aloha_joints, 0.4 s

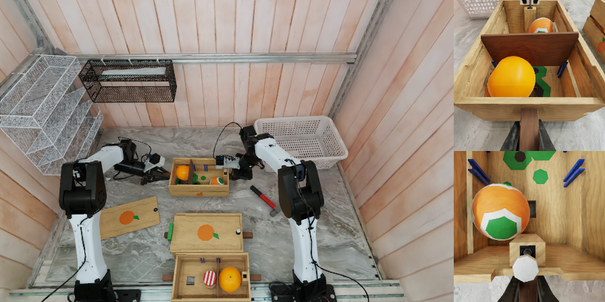R joints 17 125 101 -55 -24 -70, 420 -103 61, 3 44 -90, 100 -2 2, 16. L joints 2 132 98 -59 62 96, 427 169 62, -1 -88 -48, -100 3 -3, 16. Camera -119 -62 882, 63 -1 -77, -2 -100 0
[0.029, 2.300, 1.704, -1.031, 1.078, 1.680, 0.17, 0.305, 2.187, 1.762, -0.967, -0.418, -1.213, 0.17]

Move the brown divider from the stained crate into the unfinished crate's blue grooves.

[0.034, 2.337, 1.696, -1.027, 1.085, 1.681, 0.00, 0.308, 2.229, 1.780, -0.973, -0.427, -1.217, 0.00]
